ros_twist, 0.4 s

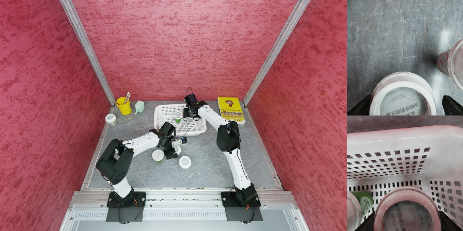R 538 -76 80, 49 0 -87, -2 -100 -1, 71. L 259 48 66, 7 -44 -89, -98 -18 1, 89. Camera -121 63 891, 63 -1 -78, 0 -100 1

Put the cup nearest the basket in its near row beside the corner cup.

right_twist: {linear: {x: 0.001, y: 0.000, z: -0.001}, angular: {x: 0.00, y: -0.01, z: 0.00}}
right_gripper: {position: 0.086}
left_twist: {linear: {x: -0.001, y: 0.000, z: -0.001}, angular: {x: 0.01, y: -0.01, z: 0.00}}
left_gripper: {position: 0.078}
